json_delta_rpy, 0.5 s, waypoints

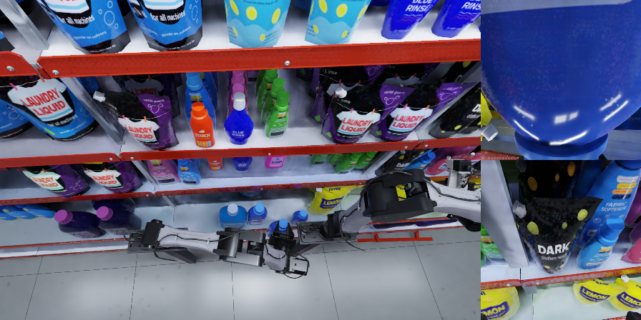R 101 -598 228, 81 -14 -57, -11 -99 8, 92. L 63 -179 -132, 92 -23 -32, 26 96 4, 40. Camera -164 21 941, 46 -3 -89, -5 -100 0

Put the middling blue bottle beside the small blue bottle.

{"right": {"position": {"x": 0.1, "y": 0.1, "z": 0.2}, "rotation": {"roll": 0.0, "pitch": -0.1, "yaw": 0.0}}, "left": {"position": {"x": 55.6, "y": -11.0, "z": -8.8}, "rotation": {"roll": -0.9, "pitch": -0.3, "yaw": 4.0}, "grip": 0.00}}
